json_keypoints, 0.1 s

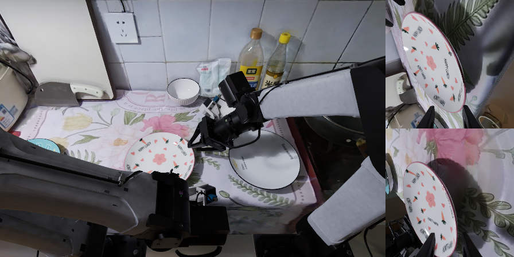R 253 11 58, 1 70 -71, 15 -70 -70, 33. L 125 98 67, 69 19 -70, -70 -6 -71, 34. Camera -88 14 544, 64 1 -77, 0 -100 -1
{"right": {"points": [251.5, -73.7, 143.6, 248.8, 29.5, 76.9, 256.6, -7.9, 39.9]}, "left": {"points": [42.6, 74.9, 151.1, 105.9, 96.5, 47.7, 144.1, 99.9, 86.1]}}

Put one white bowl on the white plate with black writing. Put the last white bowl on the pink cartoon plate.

{"right": {"points": [248.9, -84.0, 196.9, 253.9, 22.7, 130.8, 255.8, -32.8, 82.4]}, "left": {"points": [60.5, 90.5, 219.1, 107.9, 111.1, 104.7, 164.6, 110.8, 151.9]}}
